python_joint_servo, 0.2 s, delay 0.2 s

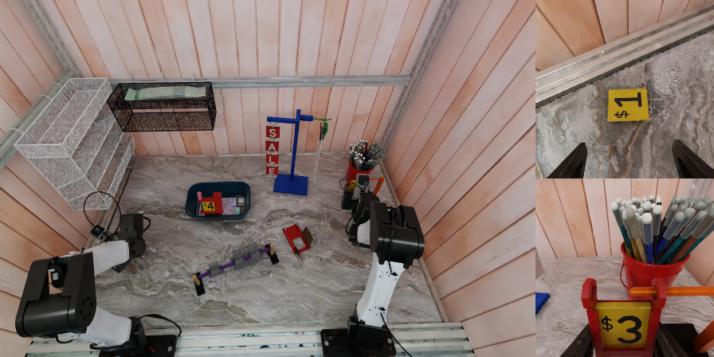R joints -12 117 42 63 -6 -1, 491 -392 91, 97 -10 -21, -10 -99 0, 50. L joints 6 88 34 -9 -37 -49, 284 439 44, 29 64 -71, 91 -42 -1, 75. Camera -114 -51 893, 64 -2 -77, -3 -100 0
right.servo_j([-0.210, 2.048, 0.738, 1.104, -0.106, -0.015])
right.gripper.move(0.050)
left.servo_j([0.111, 1.532, 0.593, -0.157, -0.642, -0.864])
left.gripper.move(0.075)

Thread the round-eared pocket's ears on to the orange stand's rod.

right.servo_j([-0.253, 2.054, 0.753, 1.094, -0.160, -0.038])
right.gripper.move(0.044)
left.gripper.move(0.076)
